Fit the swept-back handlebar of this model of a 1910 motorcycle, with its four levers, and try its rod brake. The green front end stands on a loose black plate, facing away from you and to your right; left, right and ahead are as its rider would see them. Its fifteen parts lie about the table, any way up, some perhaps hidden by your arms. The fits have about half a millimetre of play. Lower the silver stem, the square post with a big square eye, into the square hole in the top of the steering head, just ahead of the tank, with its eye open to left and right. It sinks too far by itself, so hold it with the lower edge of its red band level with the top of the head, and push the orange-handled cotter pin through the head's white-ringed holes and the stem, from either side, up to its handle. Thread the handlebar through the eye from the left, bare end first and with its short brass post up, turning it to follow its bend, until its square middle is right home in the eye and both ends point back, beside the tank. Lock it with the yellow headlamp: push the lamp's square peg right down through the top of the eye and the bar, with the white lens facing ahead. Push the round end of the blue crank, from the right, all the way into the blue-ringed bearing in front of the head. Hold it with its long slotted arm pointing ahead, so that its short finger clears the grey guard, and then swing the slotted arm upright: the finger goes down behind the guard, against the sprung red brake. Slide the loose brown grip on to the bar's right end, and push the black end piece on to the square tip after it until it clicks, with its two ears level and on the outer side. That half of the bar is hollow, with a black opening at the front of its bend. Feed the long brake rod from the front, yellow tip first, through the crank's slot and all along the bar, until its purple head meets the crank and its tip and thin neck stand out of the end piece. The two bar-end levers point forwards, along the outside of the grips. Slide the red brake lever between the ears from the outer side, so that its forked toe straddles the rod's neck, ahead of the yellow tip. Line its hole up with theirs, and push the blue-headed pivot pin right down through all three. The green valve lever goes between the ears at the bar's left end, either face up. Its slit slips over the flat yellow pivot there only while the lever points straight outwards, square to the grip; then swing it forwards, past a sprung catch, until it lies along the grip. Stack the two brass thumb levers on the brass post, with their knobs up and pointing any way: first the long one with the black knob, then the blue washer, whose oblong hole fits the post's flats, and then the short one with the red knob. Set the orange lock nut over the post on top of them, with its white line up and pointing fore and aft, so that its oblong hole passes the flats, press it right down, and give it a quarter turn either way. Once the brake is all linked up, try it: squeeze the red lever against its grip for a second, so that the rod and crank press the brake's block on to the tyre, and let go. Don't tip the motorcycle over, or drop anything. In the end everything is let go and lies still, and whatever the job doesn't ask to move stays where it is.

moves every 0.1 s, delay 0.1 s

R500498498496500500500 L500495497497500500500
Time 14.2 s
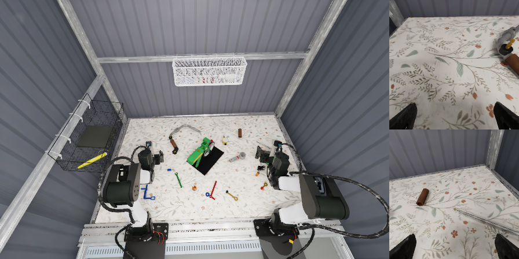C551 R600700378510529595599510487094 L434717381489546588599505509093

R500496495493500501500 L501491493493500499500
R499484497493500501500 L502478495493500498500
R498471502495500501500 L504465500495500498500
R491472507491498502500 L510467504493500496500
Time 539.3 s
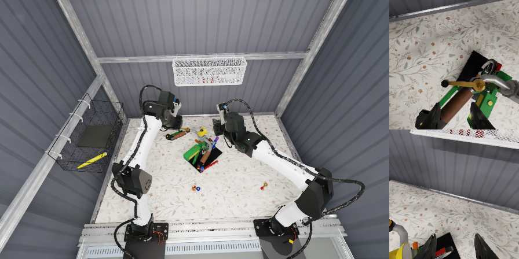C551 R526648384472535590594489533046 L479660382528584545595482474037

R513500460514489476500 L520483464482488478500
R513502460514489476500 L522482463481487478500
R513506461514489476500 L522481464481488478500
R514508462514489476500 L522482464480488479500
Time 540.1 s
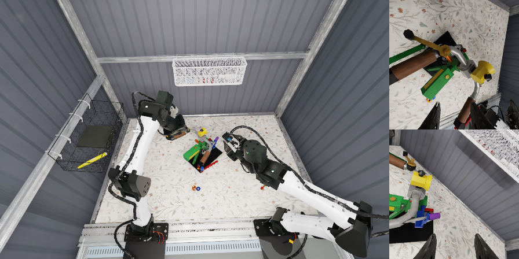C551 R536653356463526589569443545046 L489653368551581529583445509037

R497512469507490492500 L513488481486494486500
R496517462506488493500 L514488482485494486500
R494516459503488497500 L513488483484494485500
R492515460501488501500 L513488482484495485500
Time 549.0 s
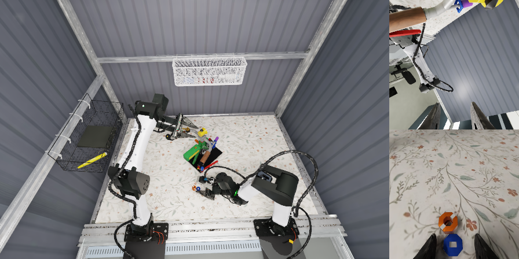C551 R500723327415548524527499596026 L502634355592539493526454585037

R504505499499500498475
R504505499499500498481
R503504499499500498481
R503505498499500498481
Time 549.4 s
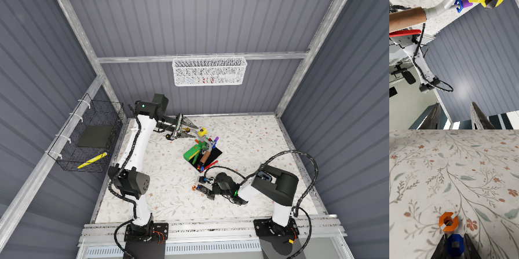C551 R500723327415548524526499596021 L502634355592539493526454585037

R503504498
R503504499
R503504499
R503504499
R503504499
R503504499
R503504499
R503504499
R503504499
R503504499
R502503499
R502503499
R502503499
R502503499
R501503499
R501502499
R501502499
R501502499
R501502499
R501502499
R501502499
R501498499 L504495492
R501494499 L508490483
R501488498 L508491484501500500500
R499483499 L508495490
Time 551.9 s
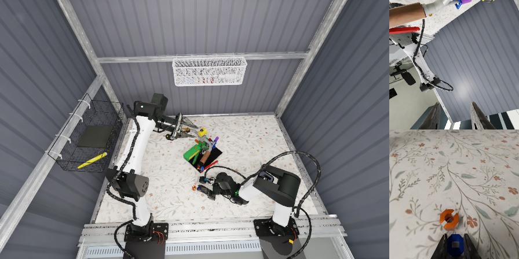C551 R502723327417550523526499597021 L502630352592538494525452584037

R495479499 L504508508
R492476499501501504490 L501521522496499502500
R487473497502501505490 L504525521495500502500
R484469496503502507490 L509525517495500502500
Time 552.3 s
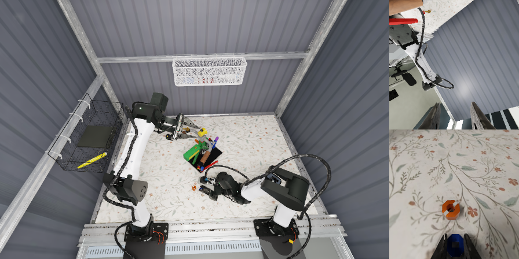C551 R505723326421556523528500596021 L503630352592538495525452584037

R479465490503501508490 L508519511497500501500
R476461485503501510490 L506515508497500501500
R473454479503502512490 L505510505
R471447476504502514490 L504508503
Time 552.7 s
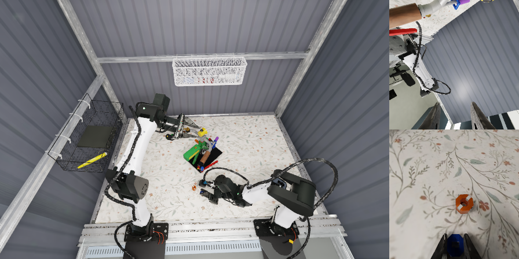C551 R504723318425562521527500596021 L504633355592538495524452584037

R470440474504503517490 L504508502
R469434475504504519490 L504508502497501501500
R470435479504505520490 L503508502497501501500
R473435478503505521490 L502508502
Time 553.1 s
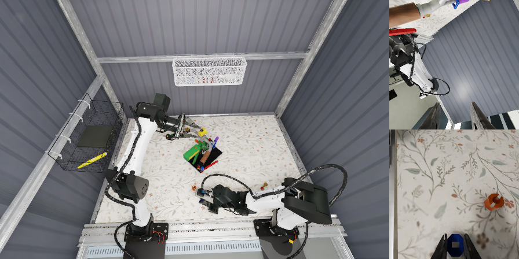C551 R503718306426564520526499597021 L504633355592538495525452584037

R475433476502505522490 L501508503
R475430472502504523490 L501507503
R478428470501504524490 L501505502
R482429470499505525490 L500503500
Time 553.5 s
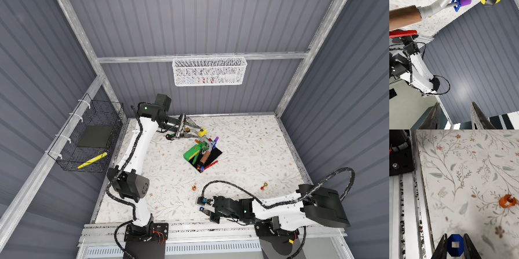C551 R504711296425563522526498597021 L505635356592539494525454585037

R484429470498505525490
R488429470497506526490 L500499498
R491429469496506526490 L500499498
R494429469494506526490
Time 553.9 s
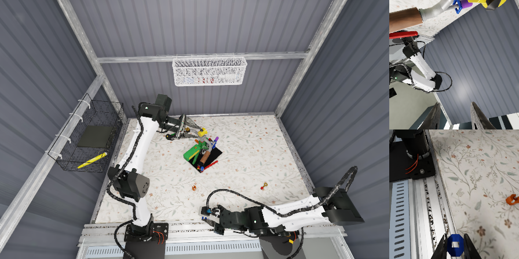C551 R507703285422558522526498597021 L505636356592539493525454585037

R498429471493506527490
R501428472491506528490
R503427473489506529490
R506426477486507530490
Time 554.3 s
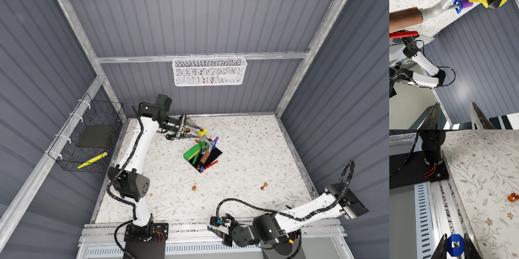C551 R513694275418552522526500597021 L505636356592539493525455585037

R509425480484508530490
R509425484482508530490
R502424500479512531490
R494423515476517531490
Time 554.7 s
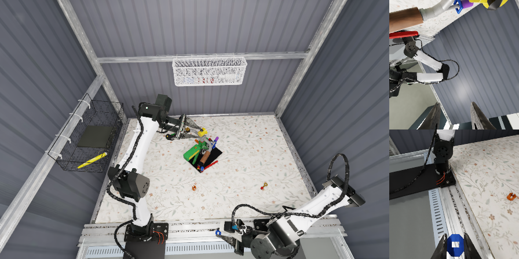C551 R520686270413544522528508596021 L505636356592539493525455585037

R488430513479514528490
R483428519479515529490
R479428525480515530490
R480430519482512529490
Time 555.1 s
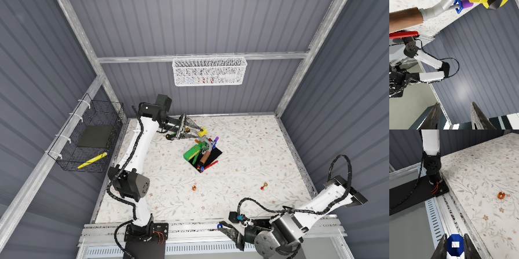C551 R520681279415541533543517589021 L505636356592539493525455585037

R480431512483509530490
R479428513483508532490
R479429509485506531490
R480430504487503531490
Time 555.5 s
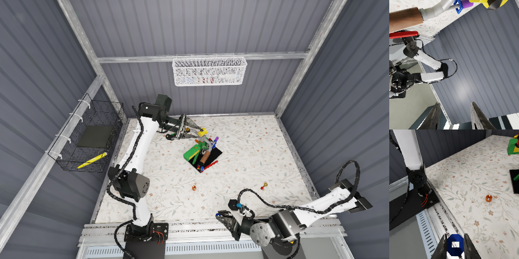C551 R519678288418539542553524581021 L505636356592539493525455585037

R479428507487504532490
R479427515486507533490
R480428513487506532490
R481430502489502531490
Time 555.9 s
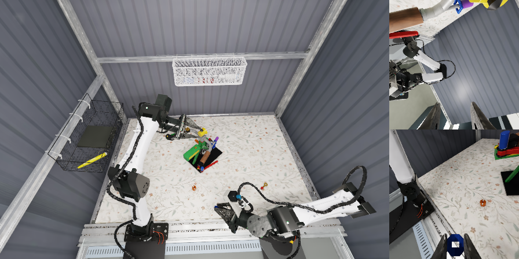C551 R518676294420537547559529576021 L505636356592539493525455585037

R482427508490503533490
R483428508491503532490
R483428505492502532490
R482425510492503533490
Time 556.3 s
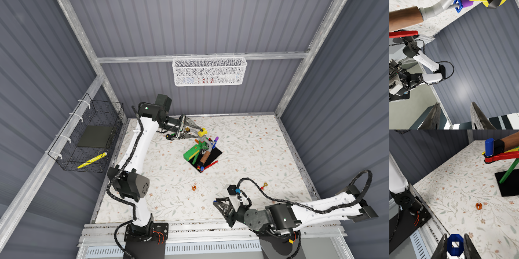C551 R518675297422537550561533572021 L505635355592539493525454585037

R483427508493502532490
R483428506494502532490
R483425510494503534490
R484426508495502533490
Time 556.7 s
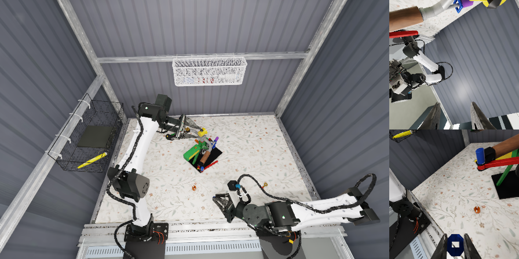C551 R517674301423536553563536568021 L505635355592539493525454585037

R485427506495502532490
R484429498496499531490
R486424510496503533490
R487425510497502532490
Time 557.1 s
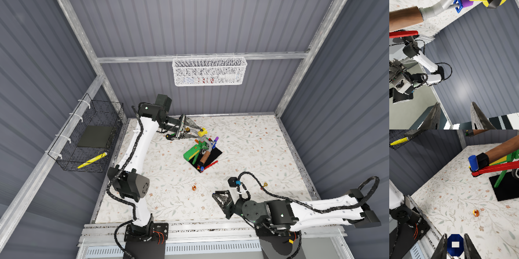C551 R517673304424535555565539565021 L505635355592539493525454585037

R487426507497502532490
R485428499498499531490
R485429496499498531490
R487424510498502533490
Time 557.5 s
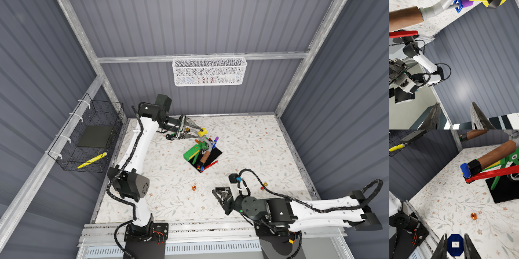C551 R517672307426534557567541562021 L505635355592539493525454585037

R488424511498502533490
R491424523498506533490
R495429528499508532490
R499429535500510532490
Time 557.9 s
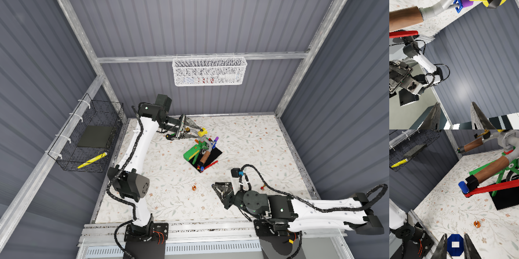C551 R518666314427529562567549556021 L505635355592539493525454585037

R501427537501510533490
R497430524503506531490
R499429523504505531490
R502428526506506531490
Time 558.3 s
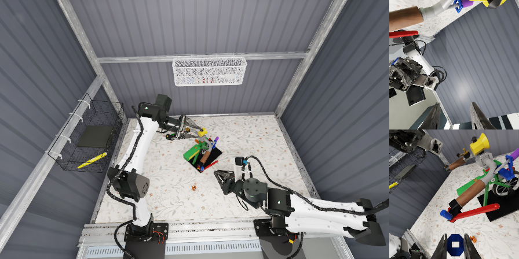C551 R520662324433526570569555546021 L505635355592539493525454585037

R502430522506505529490
R504428524507506529490
R507427525509506530490
R506430521509505528490
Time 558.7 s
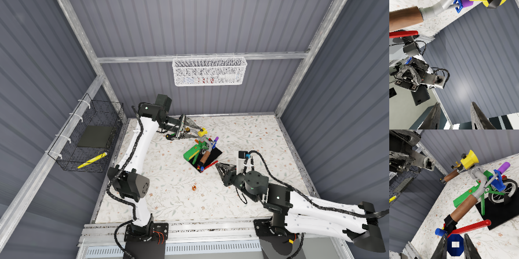C551 R524658334439522576570561538021 L505635355592539493525454585037

R508429523510505528490
R510426525511505529490
R508428521512504527490
R511427520513505527490
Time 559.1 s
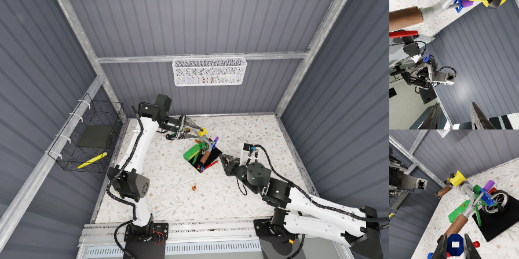C551 R529655343446519582569566530021 L505635355592539493525454585037

R514425521514505527490
R511427517514504526490
R514426520516505526490
R517425520517505525490
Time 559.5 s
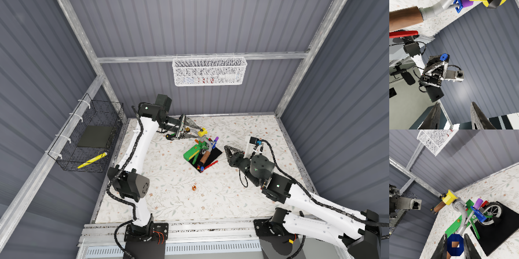C551 R534651349451515586567570525021 L505635355592539493525454585037

R514427515517504524490
R518424516518505524490
R509428507518502522490
R516426513519504522490
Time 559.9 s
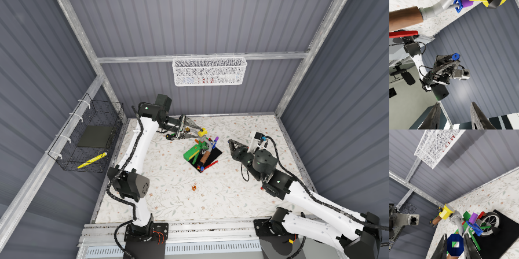C551 R540648356458512590565573521021 L505635355592539493525454585037

R523424516520506522490
R519426512520504521490
R521424512521504521490
R512428504521501519490
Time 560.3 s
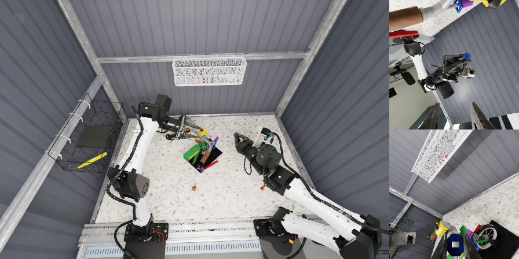C551 R547645362465508593563576517021 L505635355592539493525454585037

R520425509522504520490
R513429503522502518490
R509430501521500517490
R514427504524502518490
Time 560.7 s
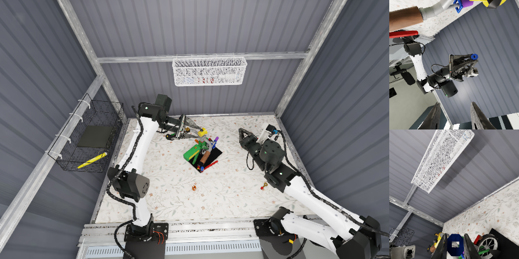C551 R552643366470505595561578515021 L505635355592539493525454585037

R512428502523502517490
R521424508526506518490
R514426502525503517490
R511427499524502516490
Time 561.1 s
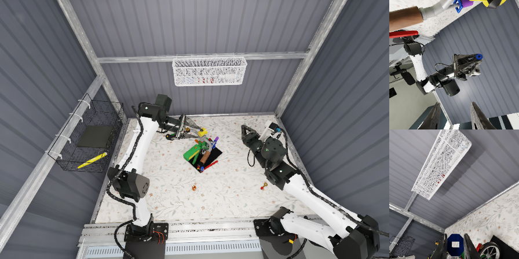C551 R556640370476501597559580513021 L505635355592539493525454585037

R516425501525504516490
R514426499525503516490
R497431500526502518490
R477437498527500519490
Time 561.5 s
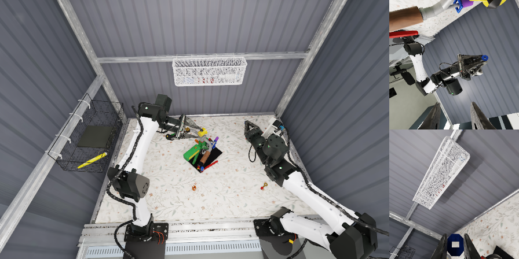C551 R559638373480497598556581514021 L505635355592539493525454585037

R474440497527500519490
R471442490526499520490
R475440483526500522490
R470443478525499523490
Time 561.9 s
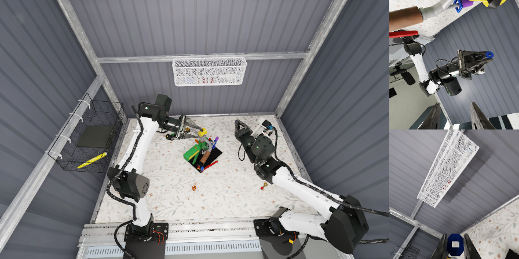C551 R546639374477490597552583521021 L505635355592539493525454585037

R470452475522499522490
R473459474520499522490
R476462473518499522490
R478466471517499522490
